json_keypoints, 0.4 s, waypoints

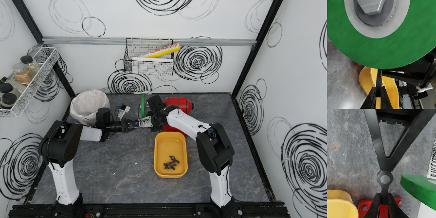R 396 8 133, 36 41 -84, 86 20 46, 12. L 390 65 130, 17 -97 -15, -44 -21 87, 8. Camera -133 -55 883, 64 -1 -76, -1 -100 1
{"right": {"points": [352.9, -41.7, 233.7, 381.9, 4.4, 125.7, 409.5, 10.8, 140.5]}, "left": {"points": [369.8, 182.1, 148.3, 383.9, 62.3, 142.2, 396.1, 68.2, 117.8]}}

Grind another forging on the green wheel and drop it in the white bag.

{"right": {"points": [361.4, -40.7, 243.3, 400.2, 8.5, 140.5, 417.2, 11.8, 150.4]}, "left": {"points": [377.7, 182.5, 157.9, 396.1, 63.8, 150.0, 405.4, 68.1, 132.8]}}
